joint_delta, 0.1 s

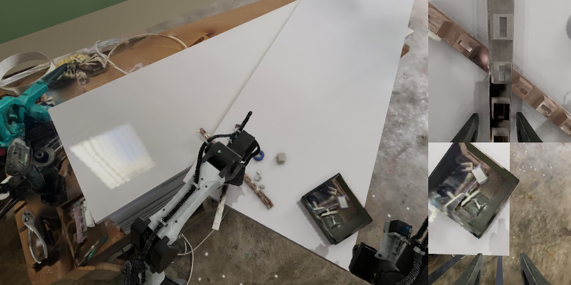R joints -6 79 99 -78 -2 -2, 307 -258 325, 53 -2 -85, -5 -100 -1, 42. L joints -16 109 115 -82 -7 -27, 392 142 232, 26 6 -96, 21 -98 0, 41. Camera 97 52 970, 46 21 -86, 42 -91 0

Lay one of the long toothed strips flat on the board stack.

R500500500500500500501 L499507501502498501500
